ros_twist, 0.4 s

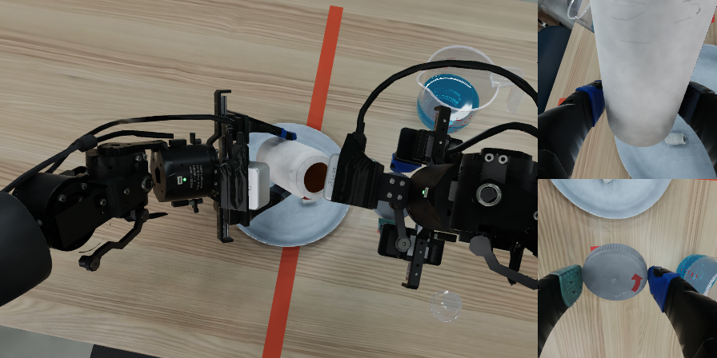R 280 -105 119, 34 21 -91, 94 -5 34, 50. L 316 14 85, 41 -83 -37, -79 -12 -60, 50. Camera 57 -6 656, 38 6 -92, 15 -99 0

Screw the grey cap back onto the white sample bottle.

right_twist: {linear: {x: -0.046, y: 0.062, z: 0.106}, angular: {x: 0.14, y: -0.41, z: 0.50}}
right_gripper: {position: 0.025}
left_twist: {linear: {x: 0.000, y: 0.000, z: 0.000}, angular: {x: 0.00, y: 0.00, z: 0.00}}
left_gripper: {position: 0.025}
